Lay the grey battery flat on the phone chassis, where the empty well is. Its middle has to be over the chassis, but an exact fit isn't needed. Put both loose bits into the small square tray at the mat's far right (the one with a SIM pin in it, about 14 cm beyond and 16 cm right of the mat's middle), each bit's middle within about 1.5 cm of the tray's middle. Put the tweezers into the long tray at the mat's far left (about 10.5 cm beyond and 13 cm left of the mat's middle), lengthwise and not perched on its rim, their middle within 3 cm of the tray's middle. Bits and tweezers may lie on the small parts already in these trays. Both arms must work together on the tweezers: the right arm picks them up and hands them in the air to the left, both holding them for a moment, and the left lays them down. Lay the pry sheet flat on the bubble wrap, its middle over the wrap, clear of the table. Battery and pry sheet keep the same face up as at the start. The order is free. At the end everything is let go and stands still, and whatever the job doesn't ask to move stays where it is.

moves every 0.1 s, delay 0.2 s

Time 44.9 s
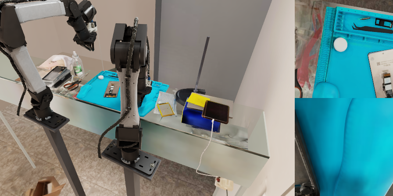C537 R493639423500599486591494459003 L428594481510590543598500479013

R501487527514500501500
R500493518509500501500
R499498511505500501500
R498500506
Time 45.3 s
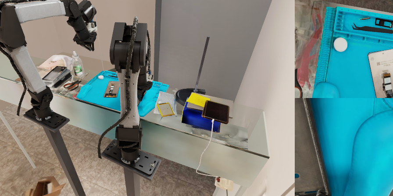C537 R494635429501600497591498458003 L428594481510590543598500479013

R498501502
hold
hold
hold
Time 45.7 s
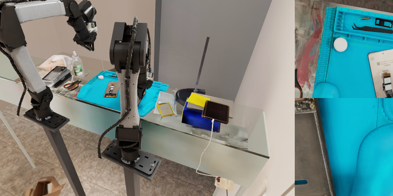C537 R494635431500600500591500458003 L428594481510590543598500479013

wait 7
R504501505498499500500
R507502510498497500500
R514502526498487500500
R521503536499478500500
R525503543500466499500
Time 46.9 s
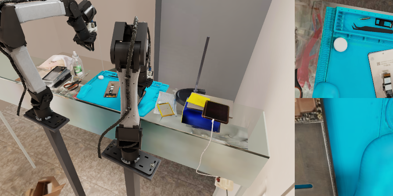C537 R496634437500600500593500463003 L428594481510590543598500479013

R525502543501458499500
R523502539500451498500
R522503537500447497500
R521504535500445496500
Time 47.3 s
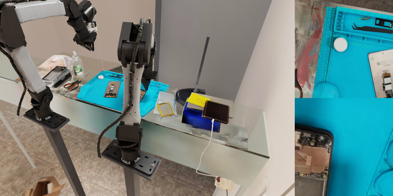C537 R503634452501600505600500494003 L428594481510590543598500479013

R520505534500443495500
R519507532500445494500
R519508530500447494500
R517510525500453494500
